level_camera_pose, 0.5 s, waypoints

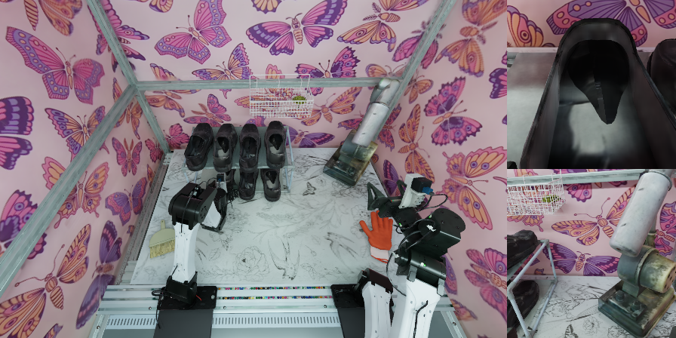R 386 517 364, -11 4 99, 99 3 11, 92. L -152 819 599, -1 19 98, 100 1 1, 92. Camera 868, -1 77 64, 100 1 0
R597629341489504599599503511092 L462705400499519598600501501092

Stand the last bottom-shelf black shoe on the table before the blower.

L463704400501519598600500499092
